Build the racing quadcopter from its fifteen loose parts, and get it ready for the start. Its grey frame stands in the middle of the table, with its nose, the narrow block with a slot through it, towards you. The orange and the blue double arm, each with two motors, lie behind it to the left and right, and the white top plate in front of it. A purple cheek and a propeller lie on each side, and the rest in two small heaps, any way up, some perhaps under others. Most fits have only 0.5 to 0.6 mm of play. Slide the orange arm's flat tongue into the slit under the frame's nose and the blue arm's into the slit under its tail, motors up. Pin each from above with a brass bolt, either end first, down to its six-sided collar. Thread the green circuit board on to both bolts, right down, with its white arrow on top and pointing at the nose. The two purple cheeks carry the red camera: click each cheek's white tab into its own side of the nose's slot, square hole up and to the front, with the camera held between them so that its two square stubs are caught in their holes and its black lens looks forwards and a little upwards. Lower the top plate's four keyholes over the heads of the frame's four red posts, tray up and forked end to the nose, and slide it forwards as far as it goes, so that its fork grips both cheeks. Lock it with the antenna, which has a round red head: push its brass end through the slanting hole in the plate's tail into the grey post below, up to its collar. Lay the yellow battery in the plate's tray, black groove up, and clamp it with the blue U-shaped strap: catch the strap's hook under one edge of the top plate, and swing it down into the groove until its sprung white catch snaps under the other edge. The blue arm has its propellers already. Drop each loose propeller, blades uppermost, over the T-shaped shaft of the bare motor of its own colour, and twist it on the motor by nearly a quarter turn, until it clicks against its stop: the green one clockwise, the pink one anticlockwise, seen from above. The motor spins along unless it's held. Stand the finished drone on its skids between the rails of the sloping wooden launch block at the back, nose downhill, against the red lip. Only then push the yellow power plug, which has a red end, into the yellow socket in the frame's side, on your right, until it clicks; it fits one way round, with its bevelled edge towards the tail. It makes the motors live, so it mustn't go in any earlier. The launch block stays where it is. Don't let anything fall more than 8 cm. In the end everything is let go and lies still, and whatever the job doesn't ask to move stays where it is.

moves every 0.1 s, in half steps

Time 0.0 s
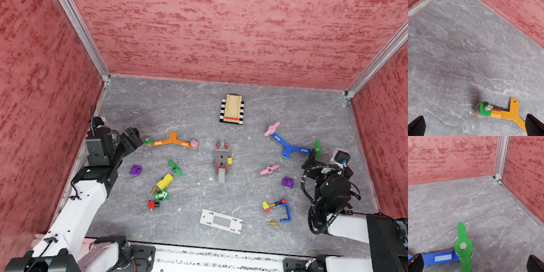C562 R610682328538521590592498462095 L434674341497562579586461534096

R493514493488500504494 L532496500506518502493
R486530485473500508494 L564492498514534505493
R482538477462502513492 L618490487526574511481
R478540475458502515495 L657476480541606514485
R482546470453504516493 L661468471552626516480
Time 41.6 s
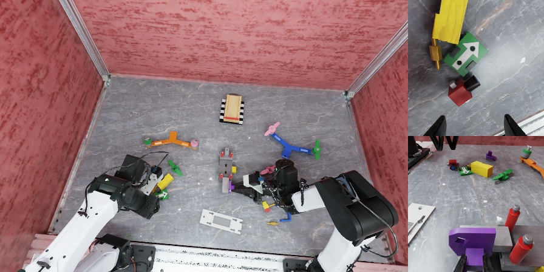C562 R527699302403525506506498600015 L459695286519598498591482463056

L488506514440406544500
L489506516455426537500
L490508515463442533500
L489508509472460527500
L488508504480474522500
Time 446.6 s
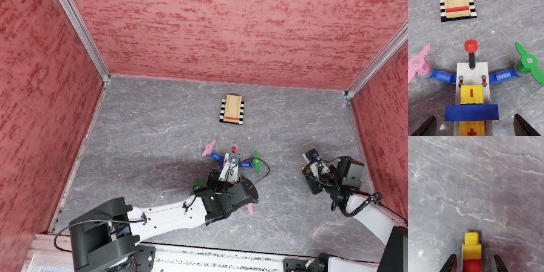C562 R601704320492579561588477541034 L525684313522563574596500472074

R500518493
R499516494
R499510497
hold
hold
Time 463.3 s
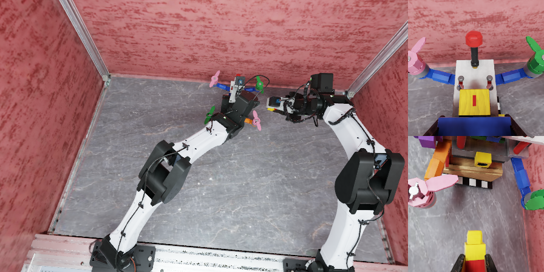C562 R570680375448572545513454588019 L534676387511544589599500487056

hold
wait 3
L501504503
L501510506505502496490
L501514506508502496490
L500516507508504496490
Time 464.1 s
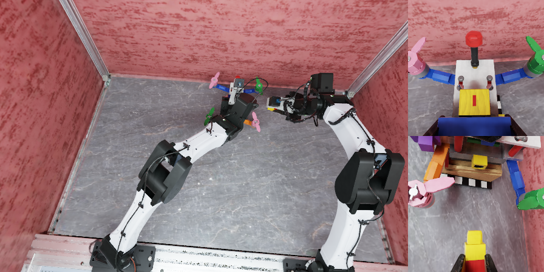C562 R570680375448572545513454588019 L533679387512544589599501487056

L502506508507504497490
L504492508506504495490
L506486509506502495490
L508488506505502493490
L508492503503502495490
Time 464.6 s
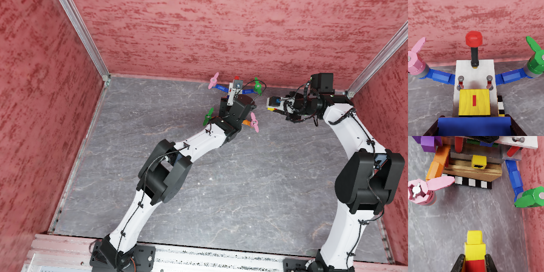C562 R570680375448572545513454588019 L532680388512542590599501486056

L508494503
L508494503
L508494503
L505494503
L505494503
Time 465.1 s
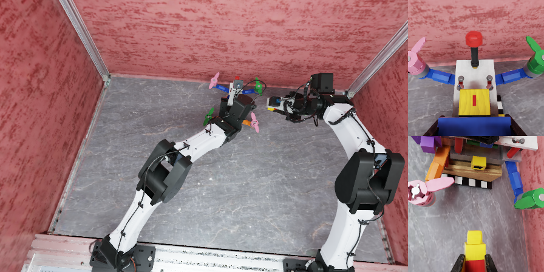C562 R570680375448572545513454588019 L533680388513542590599500486056

L505494503
L503492502
L502492504
L502492504
L503492502
L508490503
L513486502502498497490
L513486502
L512486504
L508492503
L506498502
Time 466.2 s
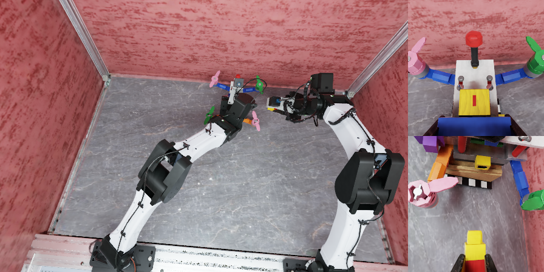C562 R570680375448572545513454588019 L533678388514541590599499485056

L506500502
L506502502
L503502502
L502508501
L498516499
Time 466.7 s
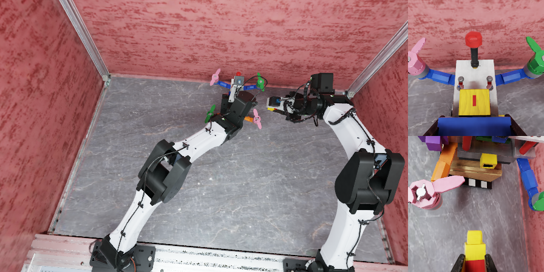C562 R570680375448572545513454588019 L534675389514540591599497486056

L498520499
L499522497
L501520498
L503518499
L503516499
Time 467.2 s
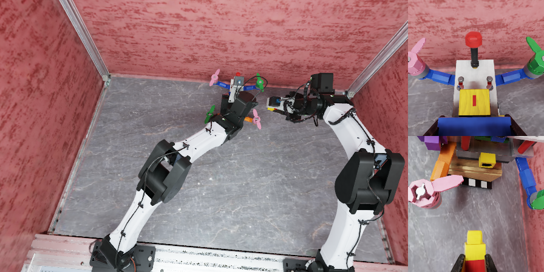C562 R570680375448572545513454588019 L534676389513540591599498487056

L502516501
L500512500
L500506500
hold
L500496500
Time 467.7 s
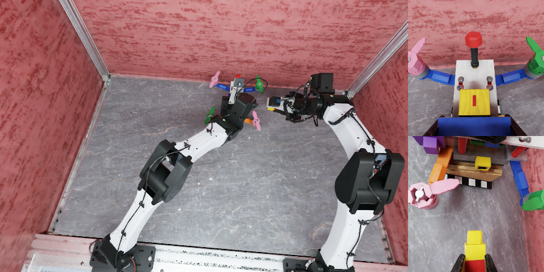C562 R571680375448572545513454588019 L534678388512541590599499487056

L500496500
L496502502498500499490
L493506503497498501490
L492508504
L493514503494500501490
L494518501493500503490
L496518499493500503490
L498516499
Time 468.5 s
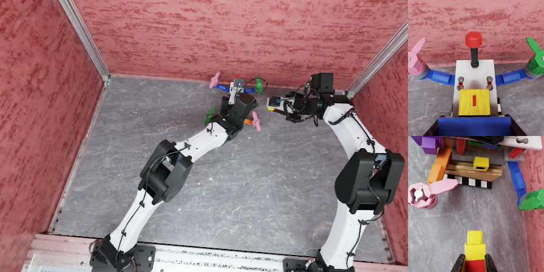C562 R571680375448572545513454588019 L534679388512543590599499487056

L498514499
L500510500
L500508500
L500506500
L500506500
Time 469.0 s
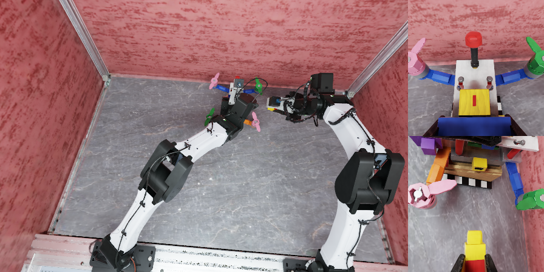C562 R571680375448572545513454588019 L534680388511544589599500488056

L500506500
L500504500
hold
hold
hold
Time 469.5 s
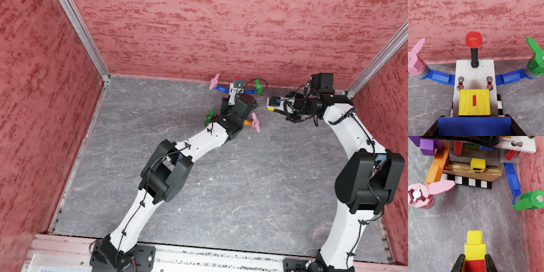C562 R571680375448572545513454588019 L534681388511545589599500487056

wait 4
L499502504504500498490
L498506506
L499508509505500496490
L499512509508500496490
L501512503508500496490
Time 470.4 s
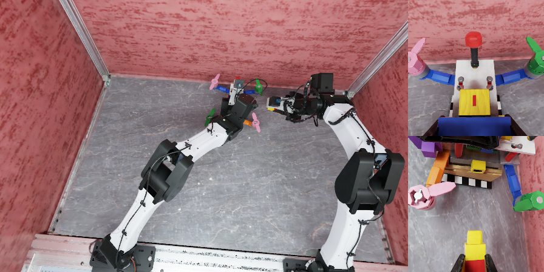C562 R571680375448572545513454588019 L534681389512544589599499487056

L501512496505500496490
L500514490
L499520484
L496524481501502503490
L496526478
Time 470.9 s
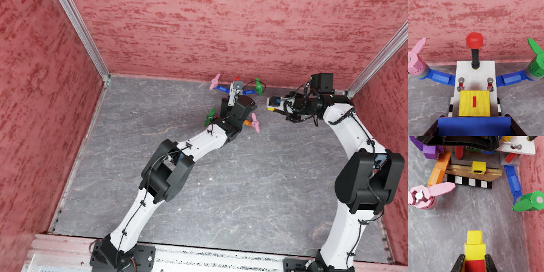C562 R571680375448572545513454588019 L534682389513541590599497487056

L496520481
L494518481497502505490
L493518483494502505490
L493518483494502505490
L494518481494502505490
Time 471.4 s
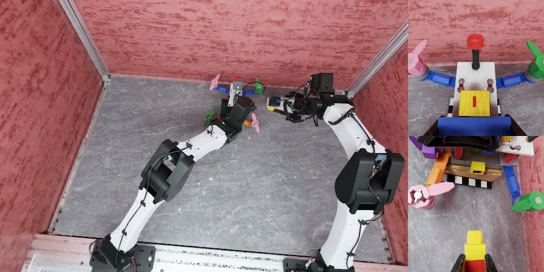C562 R571680375448572545513454588019 L534682389513540591599496487056

L495518479494502505490
L493518483493502507490
L491516484493502507490
L495516487493502507490
L495516489493502507490
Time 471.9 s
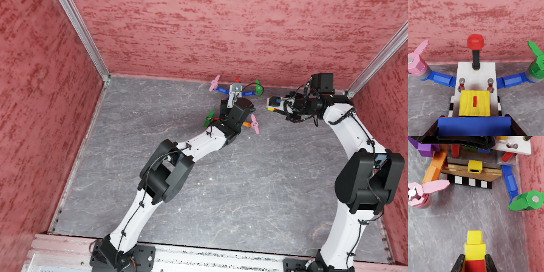C562 R571680375448572545513454588019 L533682388513540591599496487056

L497514493494500505490
L497514493495500507490
L498512496497500505490
L498512496497500505490
L498512496497500505490
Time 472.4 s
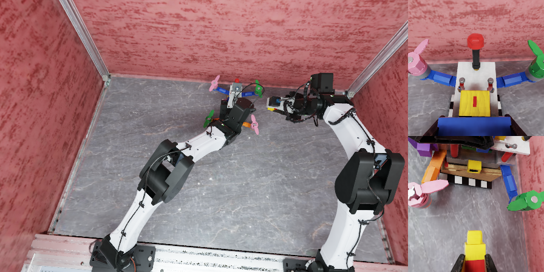C562 R571680375448572545513454588019 L533682387513540590599497487056

L498512496
L497512498
L497512498
L498512499
L498510499
L498510499
L498510499
L498510499
L498510499
L497510501
L497508501
L497508501
L497508501
L497508501
L497508501
L497508501
L497508501
L497508501
L498508499
L498506499
L498506499
R500500500500500500490 L500504500
L500500500
L501500498500500500521
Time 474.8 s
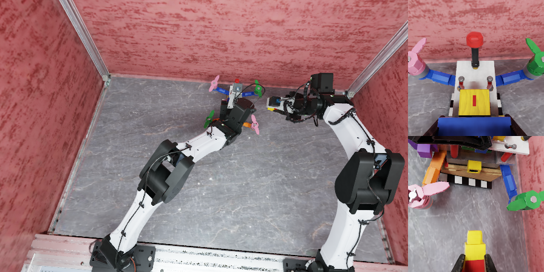C562 R571680375448572545513454588018 L533683387513541590599498487058

L500500500500500500521
L502498501500500500516
L504498501
L507496500
L509494501
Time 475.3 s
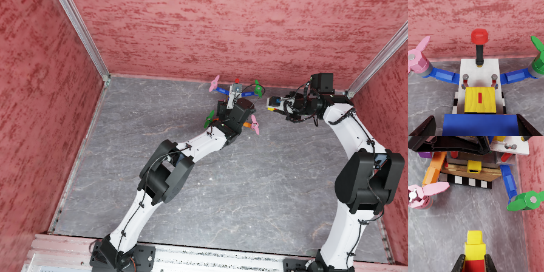C562 R571680375448572545513454588018 L532683387511542590599500488076

L509494501
L509494501
L506494502
L506494502
L503482492
L500470483
L498452474
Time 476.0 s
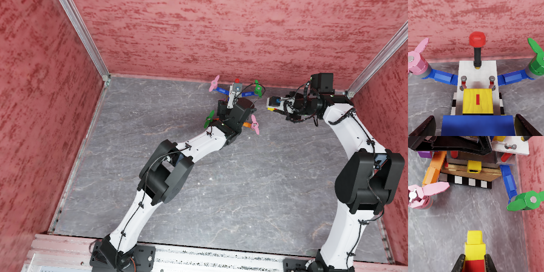C562 R571680375448572545513454588018 L533681386512541590599499487076

L497438466502500497500
L486440456503502495500
L475454451503500495500
R490506508 L452480447500498500500
R480514515502500501490 L437494447
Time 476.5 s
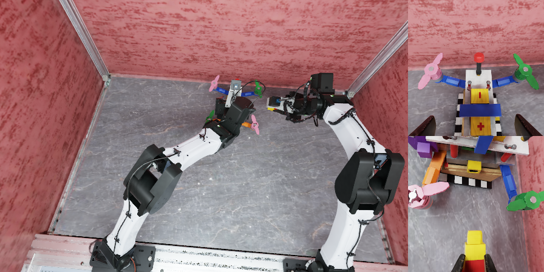C562 R570680375448572546513454588018 L529669378515539591599497486076

R472520522 L427502444496496502500
R474520516 L447500464
R462528523499502504490 L457494468
R453534529501502506490 L454500471
R446540536500502507490 L447512464496498502500
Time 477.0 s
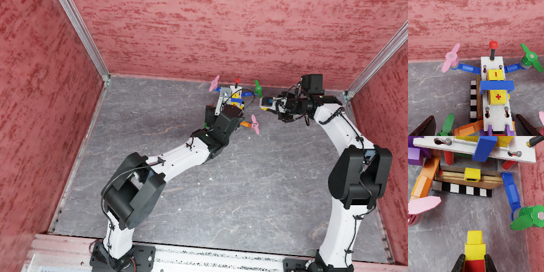C562 R564685379447571545512453588018 L520668369514540591599498486076

R455534527 L458510476
R462528523 L469504486
R472518519501502503490 L474508489
R474514521 L475516487
R473518518 L475518487
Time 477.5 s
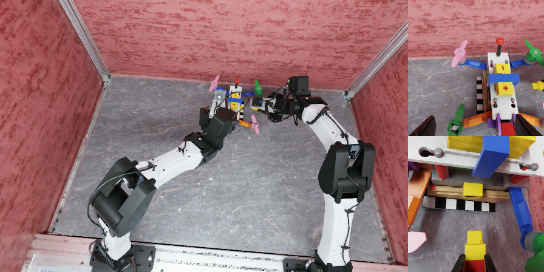C562 R557691382445570545512453588018 L516666366514540590599498486076

R475520512 L477514491
R482514509 L480512494
R484512509499502502490 L482512497
R486510510 L485514497
R483512510 L487516498
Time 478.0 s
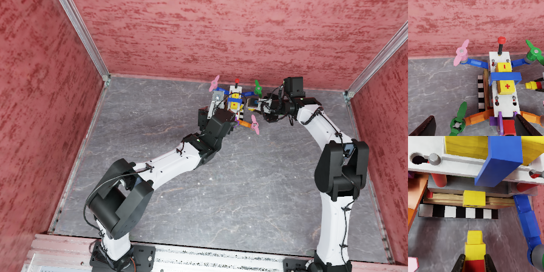C562 R555694384445570545511454588018 L515666365514540590599497486076

R480514508499500502490 L487516498
R484512506 L487516498
R488508504 L488514499
R493504503 L493506500
R493502503
